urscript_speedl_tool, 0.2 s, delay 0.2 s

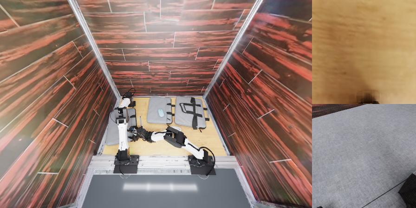R -253 869 339, -87 40 29, 31 0 95, 81. L -300 890 701, 0 92 38, 100 -3 7, 8. Camera 907, -1 78 63, 100 1 0

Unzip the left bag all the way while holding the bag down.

speedl(in_tool([0.000, 0.000, 0.000, 0.00, 0.00, 0.00]), a=5) # right
rq_move(35) # right
speedl(in_tool([0.000, -0.004, 0.000, 0.01, 0.00, -0.02]), a=5) # left
rq_move(255) # left
